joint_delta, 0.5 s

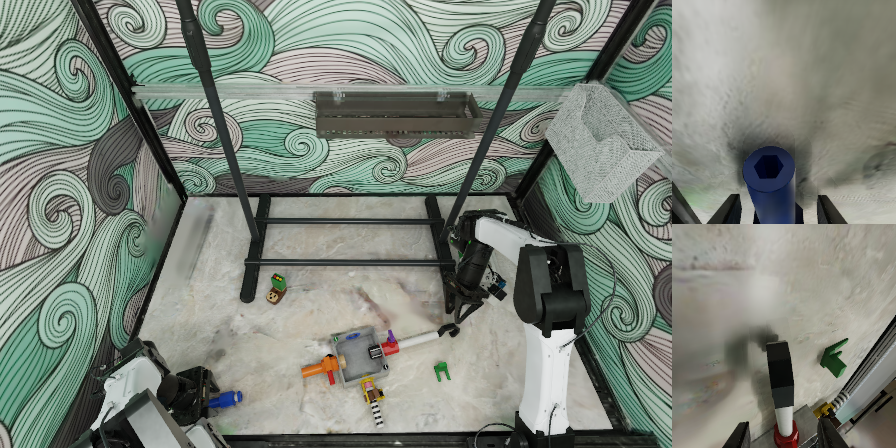R joints 6 131 98 -94 -17 82, 292 -230 64, -57 25 -78, -82 -19 54, 36. L joints 43 71 25 -56 16 -57, 110 337 20, 5 -33 -94, 99 17 0, 43. Camera -52 74 844, 63 -1 -78, -1 -100 1

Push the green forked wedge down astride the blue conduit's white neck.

L492507500504505503495
